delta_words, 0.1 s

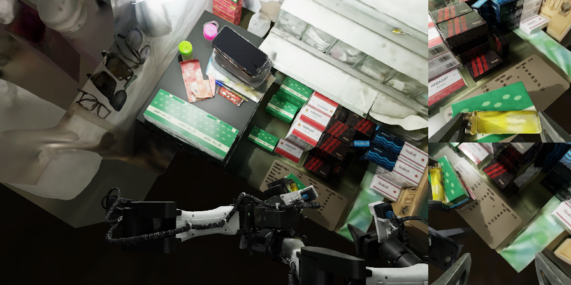R 409 781 -73, -16 84 52, 96 1 27, 71. L 248 847 9, 74 57 35, 43 1 -90, 81. Camera 951, 0 98 19, 100 0 0

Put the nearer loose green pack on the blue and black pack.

R right 0 open 1 L right 3 up 5 away 5 ccw 1 close 2
